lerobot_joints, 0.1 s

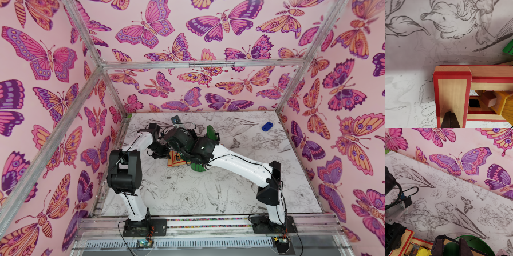R joints 65 118 122 -47 48 17, 337 111 302, 88 13 -46, 27 -93 25, 17. L joints -4 107 76 -56 24 -4, 341 209 61, 0 -41 -91, -1 -91 41, 0. Camera -105 73 888, 62 0 -78, -2 -100 -1
{"right_j1.pos": 65.1, "right_j2.pos": 117.8, "right_j3.pos": 122.4, "right_j4.pos": -47.4, "right_j5.pos": 47.8, "right_j6.pos": 17.3, "right_grip.pos": 17, "left_j1.pos": -4.0, "left_j2.pos": 107.4, "left_j3.pos": 75.9, "left_j4.pos": -56.3, "left_j5.pos": 23.9, "left_j6.pos": -4.2, "left_grip.pos": 0}

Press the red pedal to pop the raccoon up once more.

{"right_j1.pos": 66.7, "right_j2.pos": 121.0, "right_j3.pos": 120.7, "right_j4.pos": -48.8, "right_j5.pos": 50.4, "right_j6.pos": 19.2, "right_grip.pos": 15, "left_j1.pos": -4.0, "left_j2.pos": 107.8, "left_j3.pos": 75.7, "left_j4.pos": -56.6, "left_j5.pos": 23.7, "left_j6.pos": -4.2, "left_grip.pos": 0}
